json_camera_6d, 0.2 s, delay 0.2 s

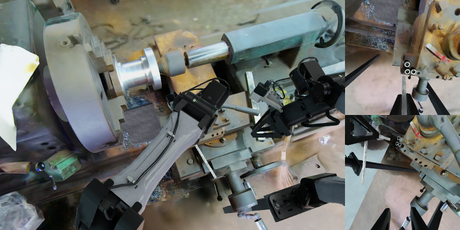R 241 45 655, -68 44 58, 45 -37 81, 29. L 47 58 682, -3 25 97, 87 -47 14, 7. Camera 893, 0 -41 -91
{"right": {"position": [0.241, 0.045, 0.655], "rotation": [-0.576, -0.816, -0.052, 0.451, -0.370, 0.812], "gripper": 0.029}, "left": {"position": [0.047, 0.058, 0.682], "rotation": [-0.489, -0.848, 0.203, 0.872, -0.468, 0.144], "gripper": 0.007}}

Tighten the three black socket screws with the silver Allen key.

{"right": {"position": [0.241, 0.045, 0.655], "rotation": [-0.576, -0.816, -0.052, 0.451, -0.370, 0.812], "gripper": 0.030}, "left": {"position": [0.049, 0.042, 0.689], "rotation": [-0.930, -0.369, 0.004, 0.366, -0.923, 0.121], "gripper": 0.000}}
